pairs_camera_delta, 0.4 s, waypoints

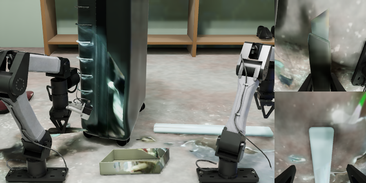R 532 82 1467, -1 95 32, -9 32 -94, 92. L -278 138 1298, 0 94 35, 1 35 -94, 30. Camera 663, 0 -94 -33

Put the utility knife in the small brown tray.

R: position x=+0 y=+0 z=+0 rotation rx=+0.1 ry=+0.0 rz=-0.1 grip=+1 | L: position x=+59 y=+15 z=-27 rotation rx=-1.8 ry=-3.7 rz=-0.6 grip=-10
